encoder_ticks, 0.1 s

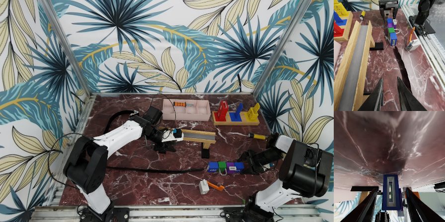R joints -29 93 48 -62 -29 57, 204 -322 38, -1 55 -83, -100 0 1, 56. L joints -31 98 70 -39 43 58, 261 11 136, -13 -73 -67, -99 16 1, 29. Camera -116 55 865, 63 -1 -77, -1 -100 1
1713,3111,2599,1347,1715,2694,56,1690,3163,2845,1605,2534,2711,29

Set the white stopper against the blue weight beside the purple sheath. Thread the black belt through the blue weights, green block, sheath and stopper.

1666,3089,2681,1230,1723,2642,55,1690,3163,2845,1605,2534,2711,30
